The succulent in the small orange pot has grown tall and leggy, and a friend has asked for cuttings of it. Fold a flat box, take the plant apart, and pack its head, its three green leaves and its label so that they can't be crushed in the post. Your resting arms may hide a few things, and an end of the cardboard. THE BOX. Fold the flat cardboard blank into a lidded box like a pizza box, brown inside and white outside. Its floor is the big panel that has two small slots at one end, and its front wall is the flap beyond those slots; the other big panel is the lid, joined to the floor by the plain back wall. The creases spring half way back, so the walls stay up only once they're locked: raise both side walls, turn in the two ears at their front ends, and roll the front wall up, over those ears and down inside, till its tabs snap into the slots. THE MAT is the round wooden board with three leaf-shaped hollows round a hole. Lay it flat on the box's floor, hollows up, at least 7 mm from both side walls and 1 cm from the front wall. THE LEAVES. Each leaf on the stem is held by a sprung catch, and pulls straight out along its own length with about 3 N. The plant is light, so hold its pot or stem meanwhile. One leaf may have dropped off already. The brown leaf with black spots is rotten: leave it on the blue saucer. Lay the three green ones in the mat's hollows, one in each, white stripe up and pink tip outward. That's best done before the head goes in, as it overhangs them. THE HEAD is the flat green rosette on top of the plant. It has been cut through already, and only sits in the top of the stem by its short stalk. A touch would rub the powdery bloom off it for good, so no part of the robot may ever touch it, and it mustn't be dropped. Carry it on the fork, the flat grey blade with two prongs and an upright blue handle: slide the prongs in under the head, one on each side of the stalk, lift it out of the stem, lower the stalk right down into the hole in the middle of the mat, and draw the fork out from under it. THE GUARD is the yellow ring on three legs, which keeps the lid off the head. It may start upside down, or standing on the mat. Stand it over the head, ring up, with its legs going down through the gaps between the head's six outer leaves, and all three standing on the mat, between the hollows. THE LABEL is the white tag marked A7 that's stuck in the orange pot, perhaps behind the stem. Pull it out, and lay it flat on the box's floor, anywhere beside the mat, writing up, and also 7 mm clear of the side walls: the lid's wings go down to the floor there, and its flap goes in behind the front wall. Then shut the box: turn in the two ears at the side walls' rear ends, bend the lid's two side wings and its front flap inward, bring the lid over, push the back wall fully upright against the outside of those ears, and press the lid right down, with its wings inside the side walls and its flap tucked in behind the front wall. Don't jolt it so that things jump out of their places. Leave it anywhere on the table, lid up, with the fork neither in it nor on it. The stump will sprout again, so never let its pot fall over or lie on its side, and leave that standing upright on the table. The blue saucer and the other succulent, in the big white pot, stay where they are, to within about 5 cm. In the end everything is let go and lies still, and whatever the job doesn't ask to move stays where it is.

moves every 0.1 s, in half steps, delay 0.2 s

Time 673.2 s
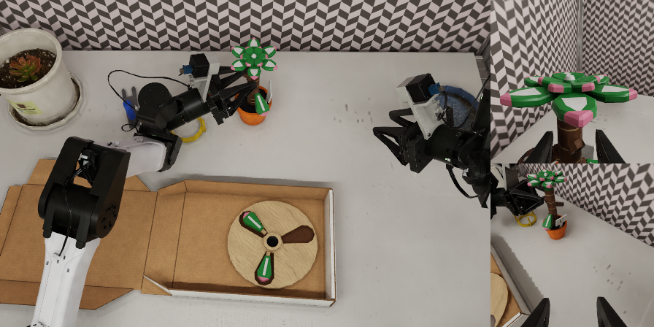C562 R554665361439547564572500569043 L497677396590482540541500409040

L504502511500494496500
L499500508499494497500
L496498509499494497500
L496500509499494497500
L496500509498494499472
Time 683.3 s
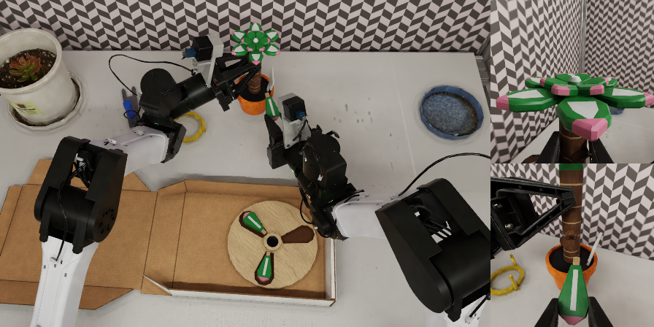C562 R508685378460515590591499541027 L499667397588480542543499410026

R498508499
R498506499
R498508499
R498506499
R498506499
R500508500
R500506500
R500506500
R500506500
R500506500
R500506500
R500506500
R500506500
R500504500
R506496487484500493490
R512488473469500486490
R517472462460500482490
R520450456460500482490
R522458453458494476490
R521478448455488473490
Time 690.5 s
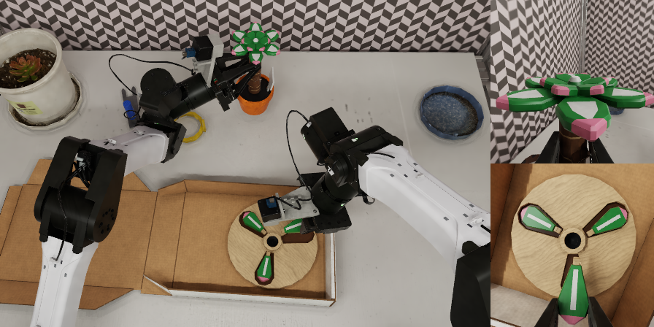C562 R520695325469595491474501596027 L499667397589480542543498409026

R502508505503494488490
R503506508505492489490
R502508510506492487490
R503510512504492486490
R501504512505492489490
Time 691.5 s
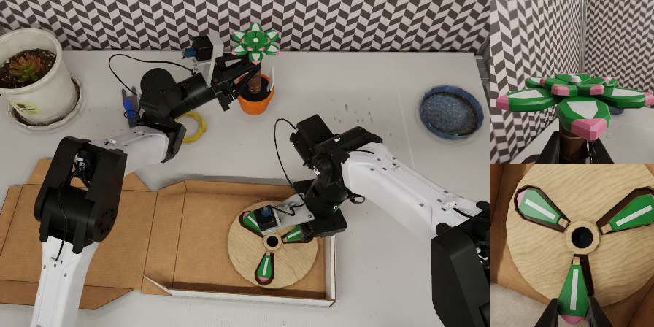C562 R521701324478596485469507595027 L499667397588480542543498409026

R499492508506498496490
R500494504
R501496503
hold
hold
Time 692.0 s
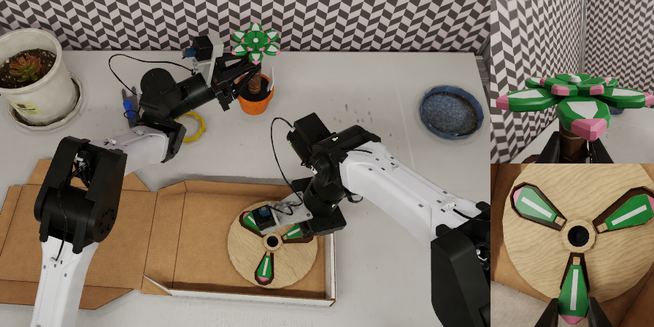C562 R520701325480597487468506594027 L499667397588480542543498409026

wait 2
R497504501
R498512499
R496518498499498502490
R495526498
R497526497
R499524493
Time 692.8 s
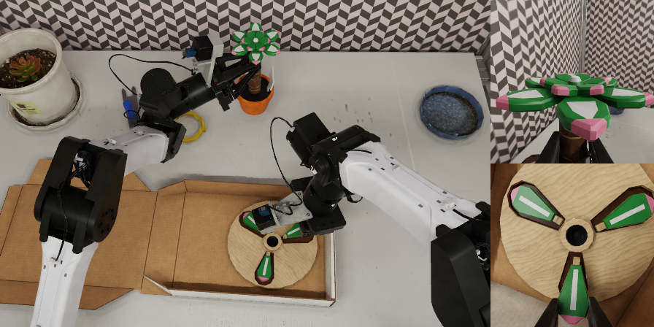C562 R520701326480597488467505594027 L499667397588480542543498409026

R499522493
R500520491
R500520491496498500515
R500520491496498500515
R500516491496498500511
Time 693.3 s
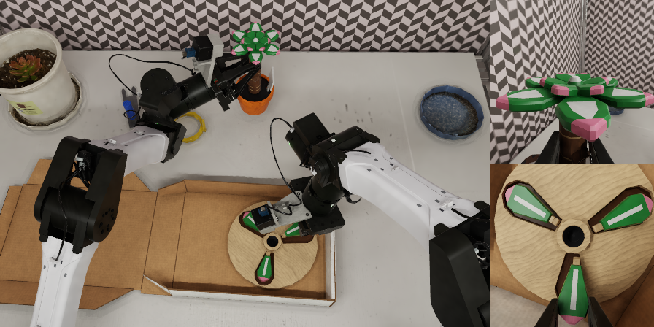C562 R520702326480597489467504594028 L499667397588480542543498409026

R498508495
R496502498
R496498498
R496476498
R496452498
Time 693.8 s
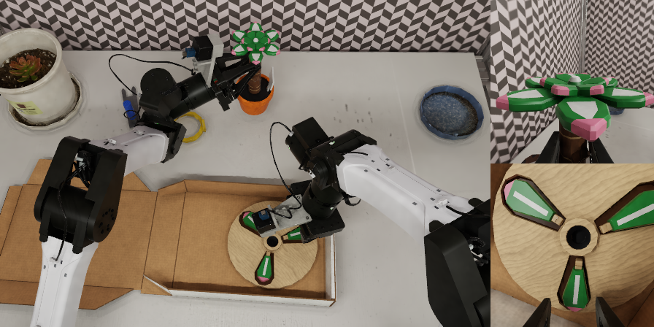C562 R520704325481597487466506594040 L499667397588480542543498409026

R498422499
R497396501
R501374498
R504358491
R508388486
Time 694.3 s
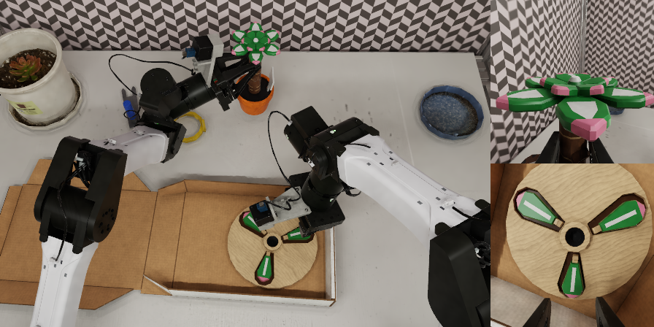C562 R519696327481597487466506594040 L499667397588480542543498409026

R512426479
R514464474
R511476481
R507478490
R505478494
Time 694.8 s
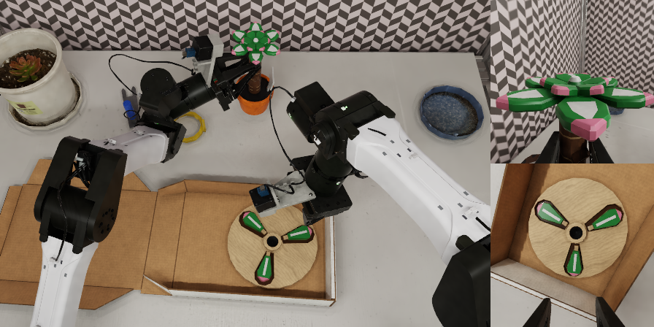C562 R519683326481597486466507594040 L499667397588480542543498409026

R503478497
R501480498
R499486502
R498494504
R498500504
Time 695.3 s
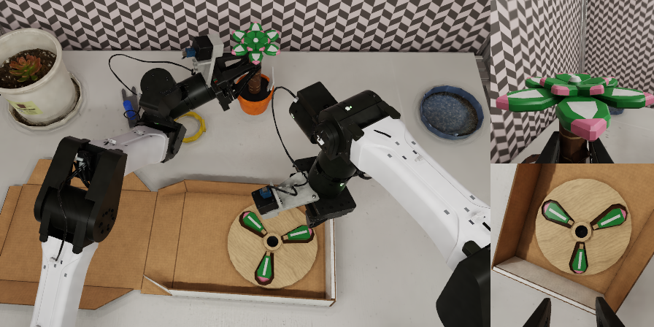C562 R520681325481597486466507594040 L499667397588480542543498409026

hold
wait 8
R502500529500508513500 L500500500500506500490
R503496556500514529500 L500500500500514500490
R506496579498518543500 L501502498500520500490
R506500593497520549500 L498514499497524501490
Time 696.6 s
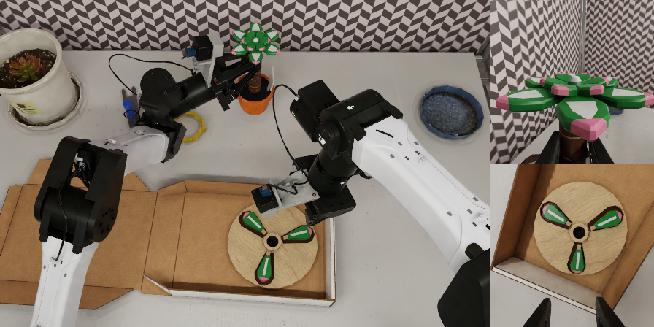C562 R520679326477597487467505594040 L499666397589479541542499409026

R499506590496516551506 L497540501492524503490
R492506584496514553506 L498560504487526505490
R491500584497512556505 L500578504484526506490
R490496585498514556500 L502582505482528505490
R491496586498514556500 L502578505484520506490
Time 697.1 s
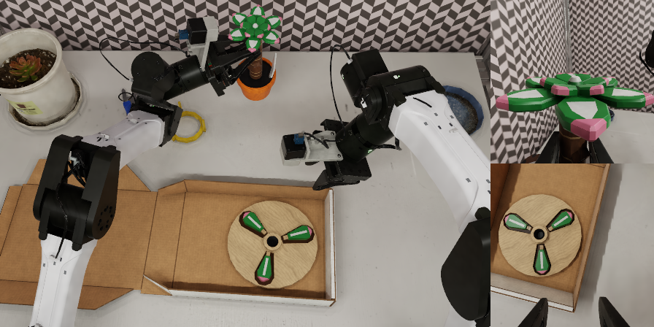C562 R523678343450587493482497598046 L499656396593475527529505405026

R495496588498516558500 L500572504484512506490
R495494588498516558505 L500568504485506504490
R497494589498518558505 L499564506485504504490
R497492589498520558500 L499564508486502502490
R498490591497520560500 L499564511488500503490
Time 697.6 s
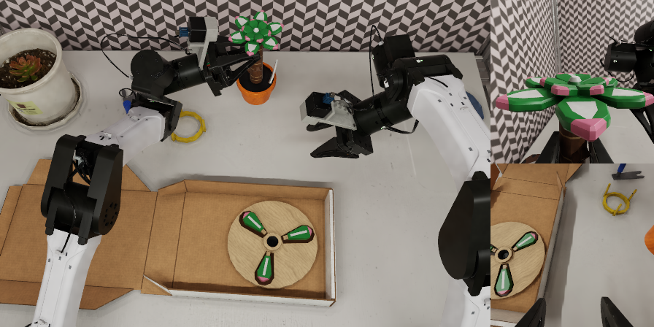C562 R524677360425567501495493600051 L499659396595476518520504402026

R502488593495520559500 L499560511488500503490
R504488597497520560500 L498546510489500504490
R506488593496520557506 L498520505495500502490
R507488582496518553506
R507498567495512546500 L500492500
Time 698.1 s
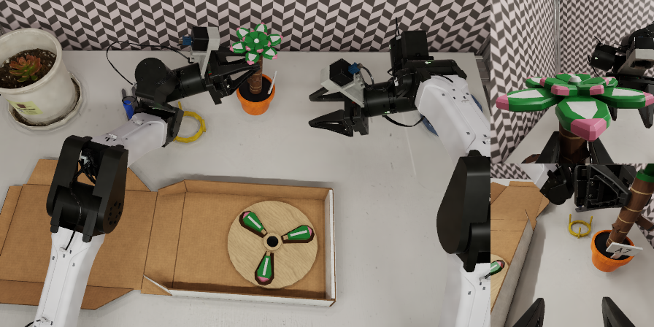C562 R525676377409540512511494599053 L499667397596479519519499402026

R496510553495508535500 L503492499
R490516542496506524500 L503492499
R486520531496504518500 L503492499
R489520524499502513500 L503492499
R485524518498502510500 L501492498
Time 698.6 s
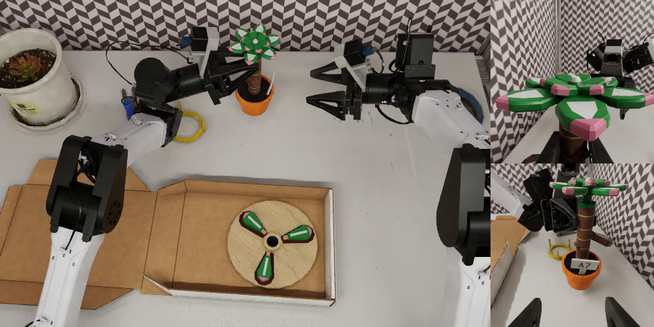C562 R524674388404519520520498598057 L499668397596479519519498402026

R483530514496500509500 L501492498
R483536512494502508500 L501494498
R485538513495502506500 L501494498
R490536508493502506500 L501494498
R495532506 L501494498
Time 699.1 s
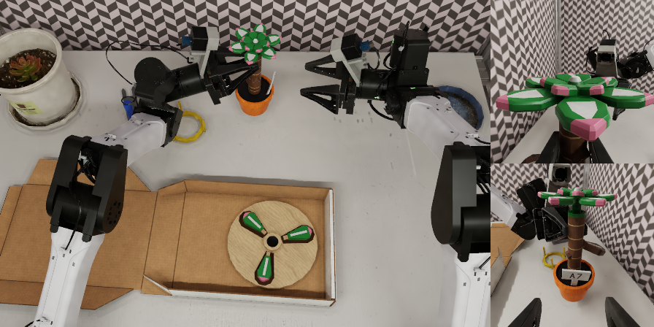C562 R522673391403513522522498598057 L499668397596479519519498402026

R500532504 L500494500
R501534503 L500494500
R501536503 L500494500
R501536503 L500494500
R502534501 L500494500
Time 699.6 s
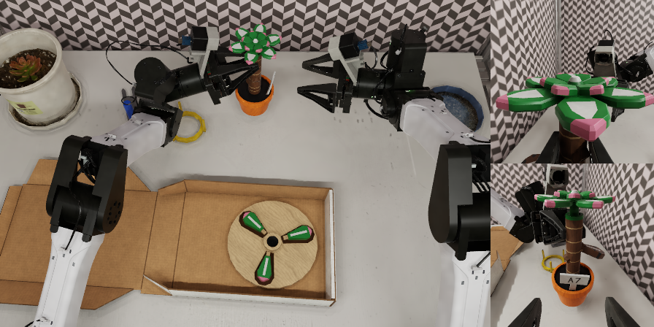C562 R521673392403512522522498598057 L499668397596479519519498402026

R502522501 L500494500
R502506501 L500494500
R501494503 L500496500
R501494503
R501496503
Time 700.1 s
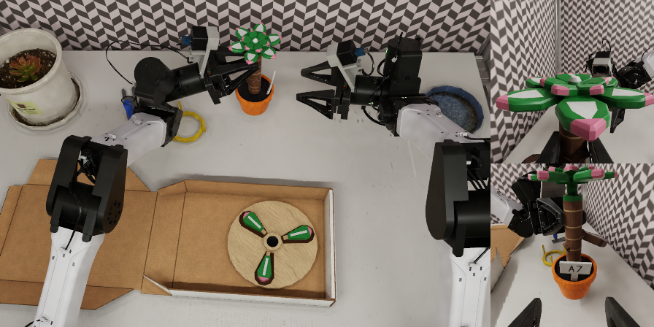C562 R521678392403512522522502597057 L499667397596479519519498402026

R502496501
R499496502
R500496500
R500496500
R502496501
R501496503
hold
R500496500
R500496500
R500496500
R500496500
hold
R500496500
R500496500
R474506508497504501500
R447516515490508502500
R433518518492508503500
R432522515490506502500
R445526519493506501500
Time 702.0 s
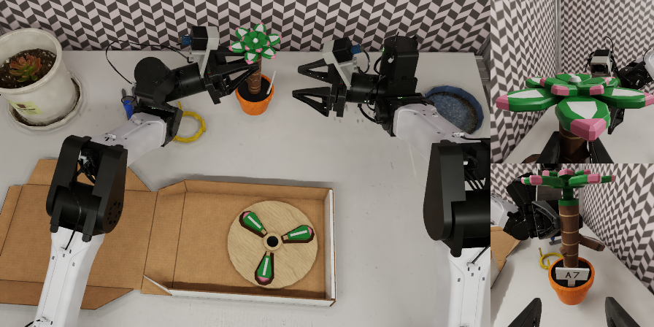C562 R517677393404512524524502597057 L499667397596479519519498402026

R461522524496506500500
R477514522
R488510517
R495512511
R496512509
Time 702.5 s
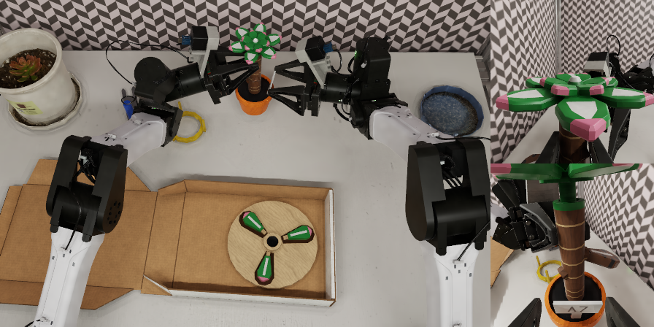C562 R507679394404512525526505596057 L499667397596479519519498402026

R496512509500500500474
R497512507500500500474
R498512505498500499486
R498512504498500499492
R499510502498500499492
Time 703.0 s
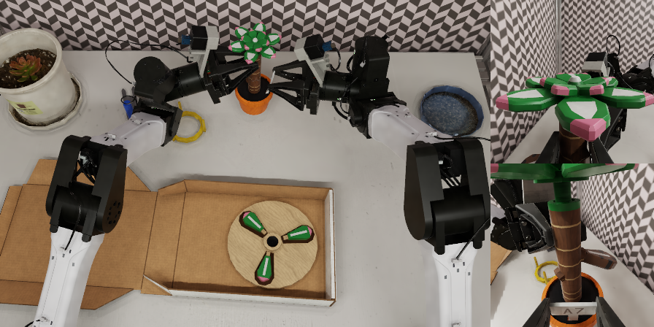C562 R507679395404512526526505596041 L499667397596479519520498402026

R499510502498502499492
R502496501
R504482500
R507468499
R509454500
R512442499
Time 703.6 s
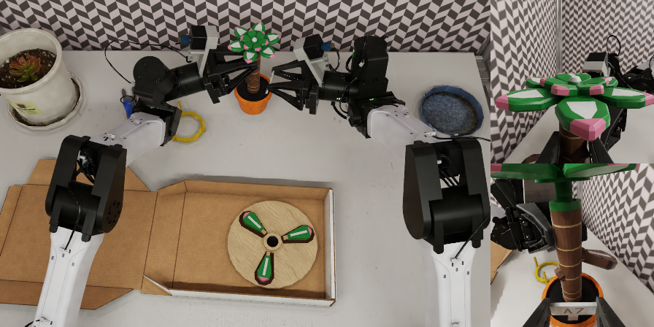C562 R507679396404512525526505596041 L499667398596479520520498402026

R513428500
R515416500
R514404498506500501490
R513406495508500501490
R511410494512500503490 L501504498
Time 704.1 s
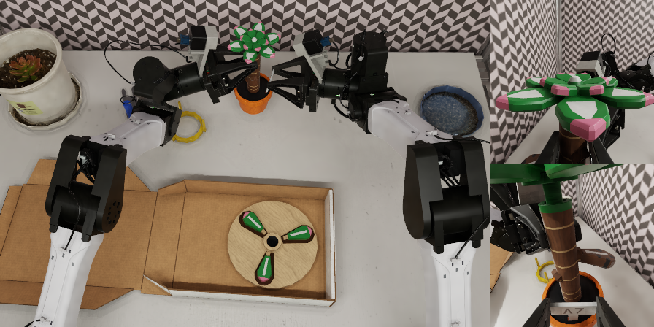C562 R507679396404514525526510596041 L498667397596479520520499402026

R511416494512500503490 L501508498
R511420494512500503490 L501512498
R511420494512500503490 L500512500
R511420494512500503490 L501512498
R511422494512500503490 L500512500
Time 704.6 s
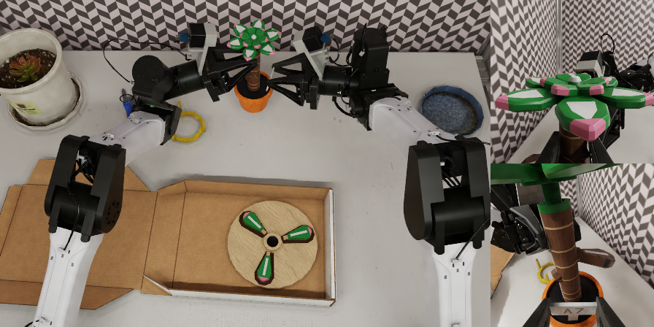C562 R507677396404515525526511596041 L498665397596478520520498402026

R509426495512498503490 L500516500
R508436497511498505490 L501526503
R505450498509498504490 L500536504492500503490
R503460499509498504490 L501544507489500504490
R501464498509498504490 L502548505489500506490
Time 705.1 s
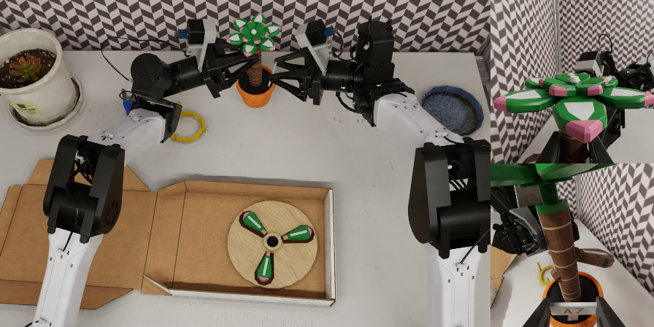C562 R508672396405516526527509596041 L499661397595476519520502402026

R501466498507498503490 L502548505489502506490
R499468497506496505490 L502550505488502508490
R499472497506496505490 L501552507488502508490
R498476499505496504490 L501558507486502507490
R498480499505498504490 L501560507486502507490
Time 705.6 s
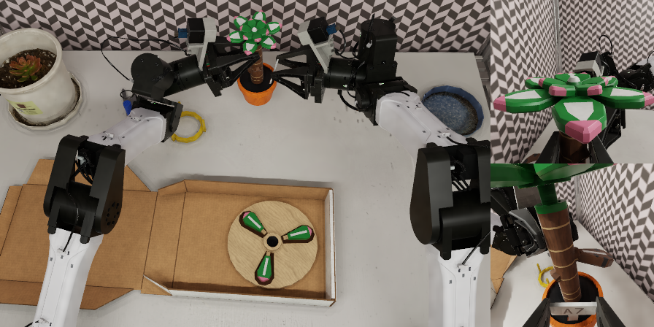C562 R508671396405515526527508596041 L499659396595474519521504402026

R499484497 L501562507485502509490
R497488497 L501566507483502508490
R499492497 L502570505482502510490
R499496497 L502574505482504510490
L504576506482504510490
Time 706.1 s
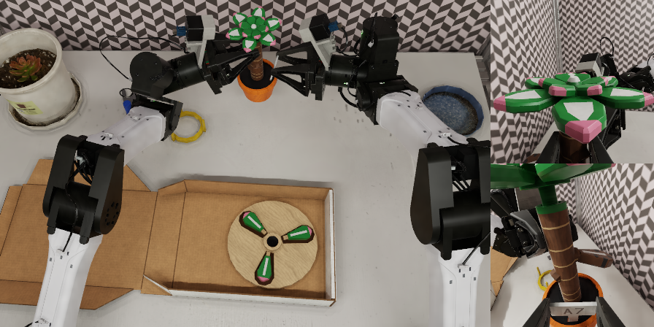C562 R508668396404513526527506596041 L499657396594473519521505402026

L503580508480504511490
R499502497 L503580508480504511490
R499502497 L503580508480504511490
R527504488501498494490 L503580508480504511490
R556506479502498486490 L503580508480504511490
R579508470504498482490 L503582508482504511490
R565518444498500471490 L495584511481504513490
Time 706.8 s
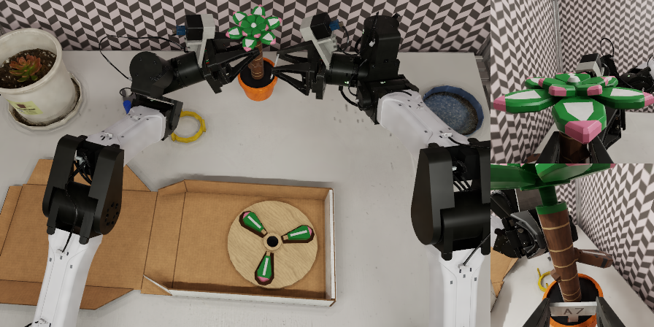C562 R509667396404513526527505596041 L499656396594472519522506403026

R544532423492502464490 L482592516478504514490
R527542431489502466490 L469598525477502516490
R500554423482500468490 L458602534475498517490
R474564411476496467490 L453606545473494516490
R464570405472494470490 L451606550473492516490
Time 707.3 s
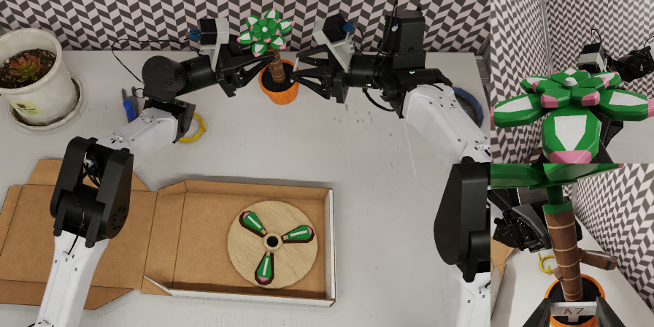C562 R517662389409527532533497594041 L506653391594470513517509402026

R454574393467494467490 L448604556472488514490
R437576379463490466490 L447600559473484512490
R437576388463486474490 L446598566473482512490
R433576386462482478490 L445594572472476509490
R437578392460476486490 L447594577473474507490
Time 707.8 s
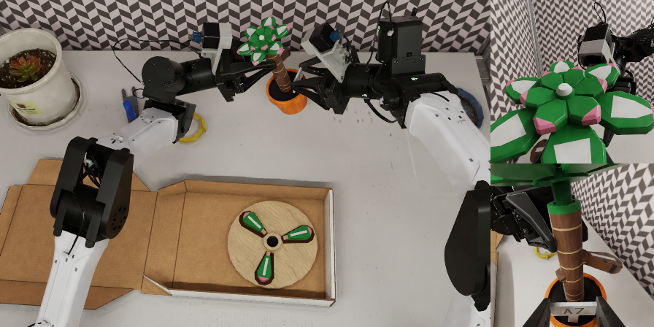C562 R517662383421544543544491589041 L507654387596474505508510401026

R423582370454476481490 L448596580473472507490
R425580376454474486490 L447594582473470505490
R428580379454472490490 L447592582473470505490
R430576383453466496490 L448590584474468504490
R430576384454464499490 L448590586474466504490
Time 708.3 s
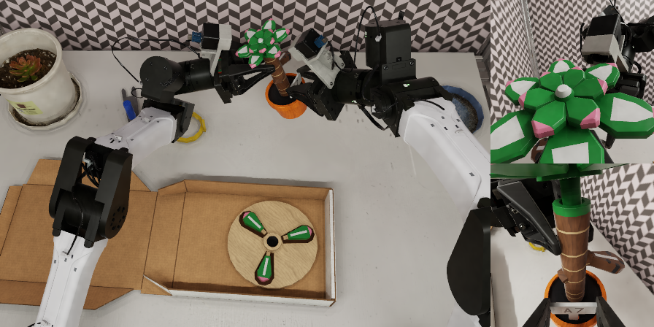C562 R516663381430552549549486586041 L506655386597475502504510401026

R431576385454464499490 L448590586476466504490
R431574385454464499490 L448590586476466504490
R431574387456464500490 L448588586476466504490
R431574387456464500490 L447588588476466504490
R431574387456464500490 L447588588476466504490
R431574387456464500490 L447588588476466504490
R431574387456464500490 L447588588476464504490
R431572387456464500490 L447588588477464503490
R431572387456464500490 L447588588477464503490
R500500500500500500490 L447586588477464503490
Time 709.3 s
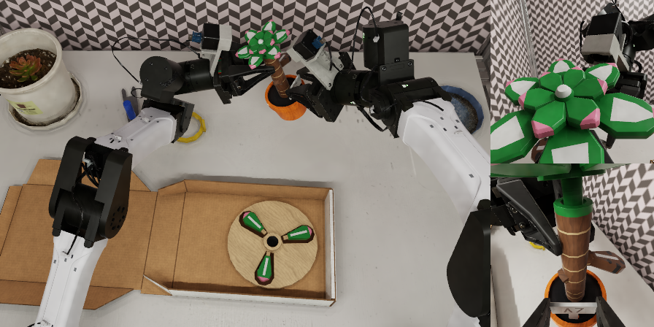C562 R516663380430553549550487586041 L506655385597476501504509400026

L449586589477464503490
R495504496 L449586589477466503490
R495548491492496490490 L453572575478470501490
R499618502479498479490 L480536539483484499490
R503660508468500474490 L513492501495496496490
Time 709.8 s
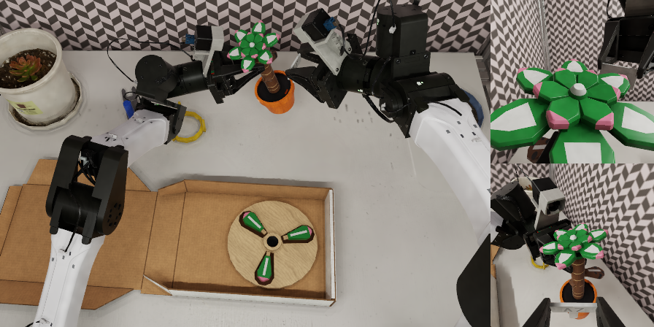C562 R514645379425539553551482584041 L500665394597479514515503401025

R507656508470502475490 L533462480505506494490
R506632505474502479490 L531460475509508495490
R504588502482500485490 L515462481509508495490
R499540502493498492490 L494464493508504497490
R496508500 L487468499508502497490
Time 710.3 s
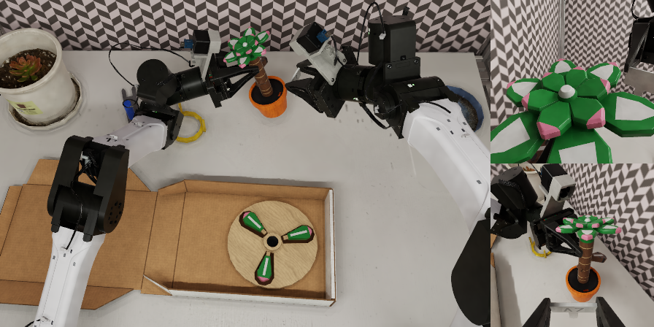C562 R515659380429550549550488586041 L500671397596481521521495402025

R495492502 L484474501507500499490
R495488502 L487480500
R497490503 L492486499
R498490504 L499486497
R498488504 L504486495
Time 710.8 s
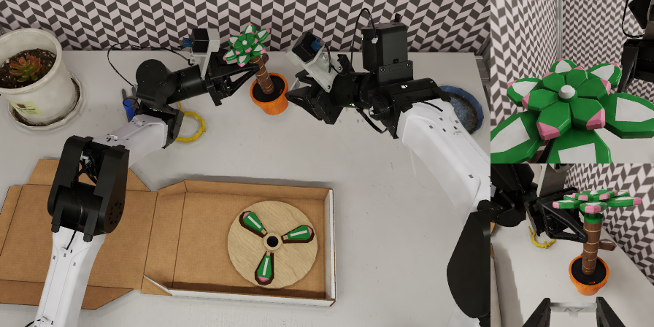C562 R515664379430554547549488586041 L499669397596479520520498402025

R498488504 L504488495
R498490504 L503492497
R497496501
L502504501
L502508501
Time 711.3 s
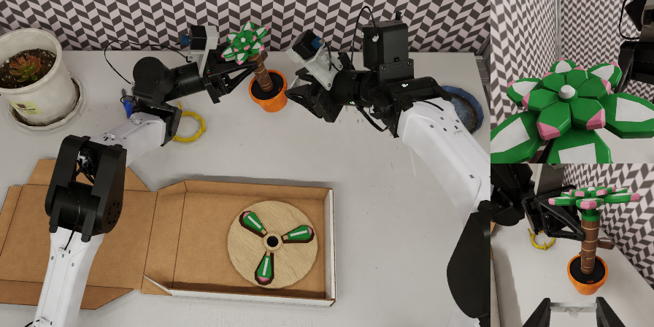C562 R515663380430553548549487586041 L499666397596479519520499402025

L502508501
L502508501
L501508503
L499508502
L499506502
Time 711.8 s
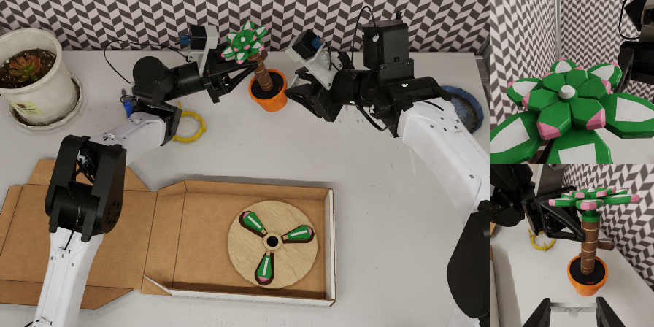C562 R515662380429552548549487586041 L499666397596479519520499402025

L499506502
L502506501
L490510498498494499490
L481514494498490499490
L471516491498484499490
L469506490504482500490
L463494494510478498490
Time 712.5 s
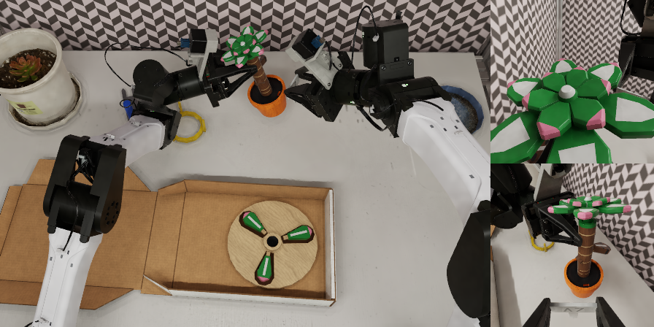C562 R515662380429552548549487586041 L498670396596481521521495402025

L458486496512476497490
L455488497512476497490
L458494496512476497490
L466500498512480497490
L475506497511484496490
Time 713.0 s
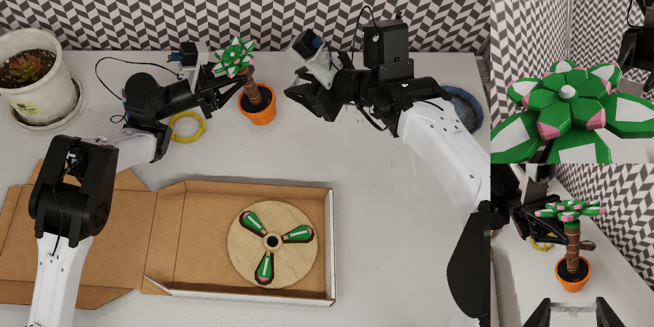C562 R515662380429552548549487586041 L493672393593482531530494405025

L483508499510490498490
L487508500510492498490
L488508501510494498490
L488512501507494499490
L488518501505496498490
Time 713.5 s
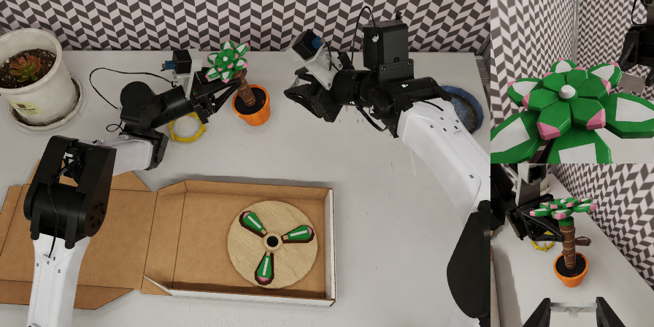C562 R515663380429552548549488586041 L490674393591481536536496407025

L490524502
L490530502
L490536502
L490540502
L491542505
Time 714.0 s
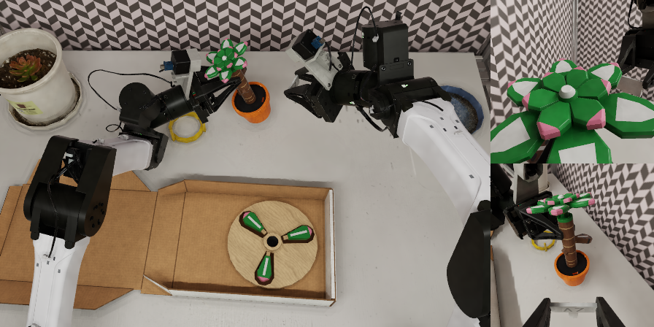C562 R515663380429552548549488586041 L490672392591479535536499407025

L491544505
L491546505496496500490
L491546505496496500490
L491546505496496500490
L493542506495496502490
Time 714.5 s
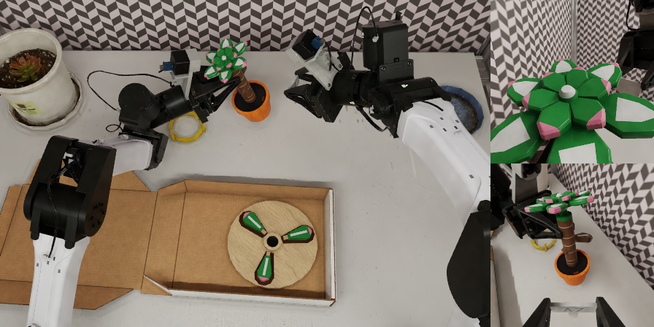C562 R515663380429552548549488586041 L490672392591478535536500407025

L494530504
L497512501
hold
hold
hold
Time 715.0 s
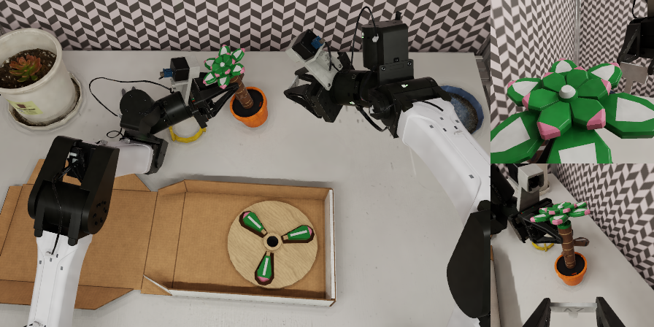C562 R515663380429552548549488586041 L489677393591479537538498407025

hold
L500504500
L500508500
L500510500
L500514500
L500512500
L500512500
L500512500
L500514500
L500514500
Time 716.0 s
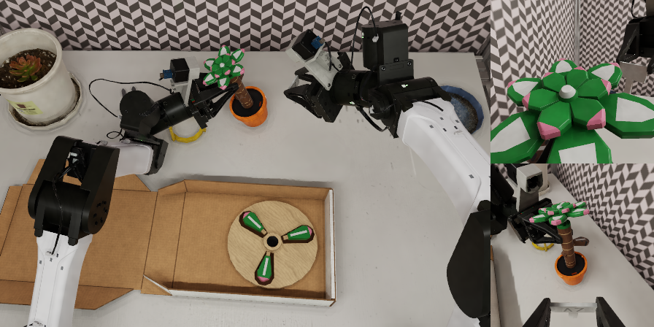C562 R515663380429552548549488586041 L489677393590479537538500407025

L502512501
L502512501
L501512503
L501512503
L501512503
L501512503
L501512503
L501512503
L501512503
L501510503
L501510503
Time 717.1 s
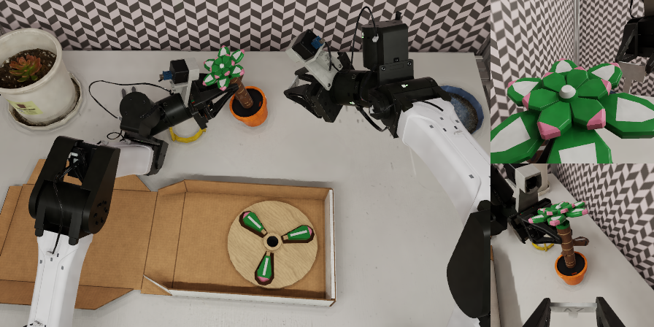C562 R515663380429552548549488586041 L489677393590478537538501407025

L501512503
L501510503
L502510501
L502510501
L502510501
L505508502497500501508
L510506502
L514506502
L516504503
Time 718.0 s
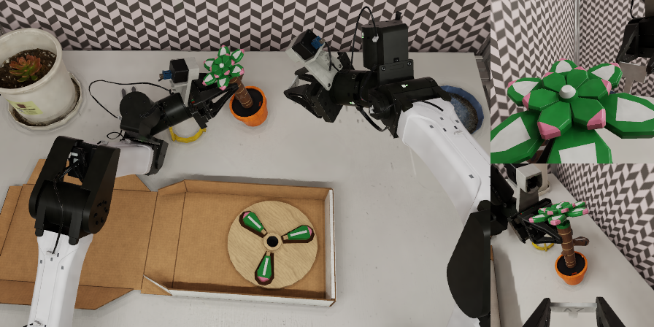C562 R515663380429552548549488586041 L489677393590478537538500407025

L516504503
L518504504
L521504503
L523504504
L523504502
